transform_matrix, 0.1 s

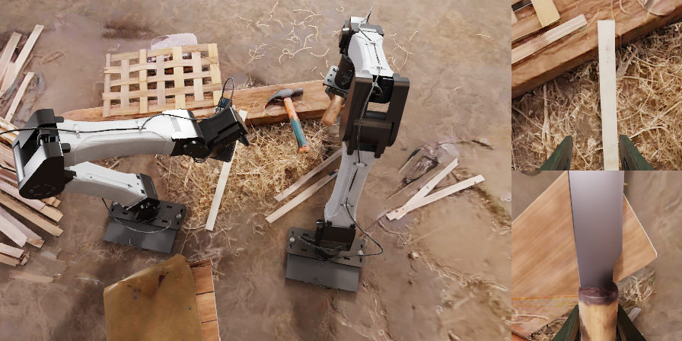R 418 -216 90, 6 -4 -100, -28 -96 2, 31. L 195 78 105, 51 -5 -86, -10 -99 -1, 44. Camera -203 -81 872, 41 7 -91, 20 -98 2
right matrix: 0.959 -0.278 0.055 0.418 -0.276 -0.960 -0.038 -0.216 0.064 0.021 -0.998 0.090; gripper: 0.031
left matrix: 0.856 -0.102 0.507 0.195 -0.091 -0.995 -0.045 0.078 0.509 -0.008 -0.861 0.105; gripper: 0.044

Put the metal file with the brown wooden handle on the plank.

right matrix: 0.967 -0.253 0.011 0.412 -0.253 -0.968 -0.012 -0.205 0.014 0.008 -1.000 0.071; gripper: 0.000
left matrix: 0.845 -0.075 0.530 0.195 -0.068 -0.997 -0.033 0.072 0.530 -0.009 -0.848 0.099
